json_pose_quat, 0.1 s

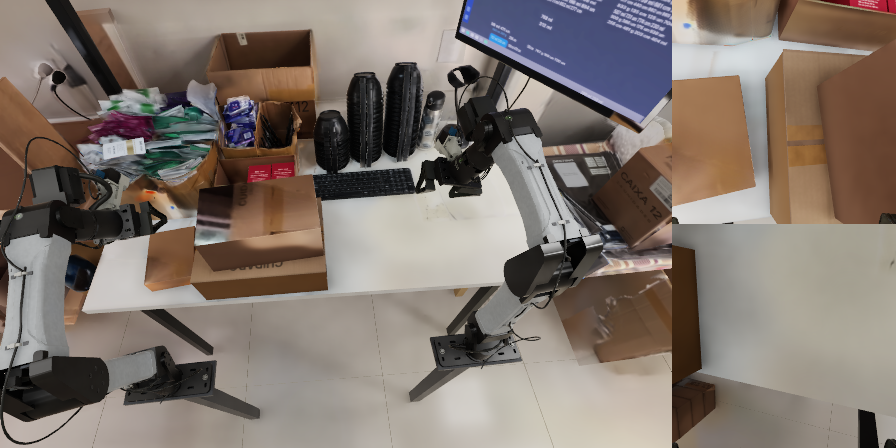R 305 -300 274, 20 33 -92, 3 -94 -33, 92. L 286 369 280, 53 -26 -81, -6 -96 27, 92. Camera -179 -32 907, 55 -3 -83, -10 -99 -3
{"right": {"position": [0.305, -0.300, 0.274], "rotation": [0.170, -0.980, 0.003, -0.099], "gripper": 0.092}, "left": {"position": [0.286, 0.369, 0.280], "rotation": [0.142, 0.950, 0.011, 0.278], "gripper": 0.092}}

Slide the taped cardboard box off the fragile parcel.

{"right": {"position": [0.314, -0.253, 0.279], "rotation": [0.243, -0.968, 0.017, -0.065]}, "left": {"position": [0.286, 0.344, 0.281], "rotation": [0.210, 0.933, 0.012, 0.291]}}
